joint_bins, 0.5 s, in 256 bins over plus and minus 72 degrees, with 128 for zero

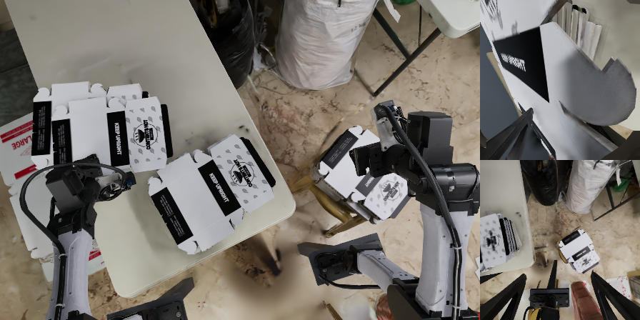R joints -14 76 99 -85 -5 -12, 266 -357 306, 48 -1 -88, -1 -100 1, 92. L joints 3 95 66 -20 5 101, 449 323 132, 67 -4 -75, -73 15 -66, 75. Camera 165 -19 1028, 22 -5 -97, -28 -96 -1

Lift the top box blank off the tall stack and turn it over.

128 128 128 128 128 128 255 129 123 125 126 128 129 206
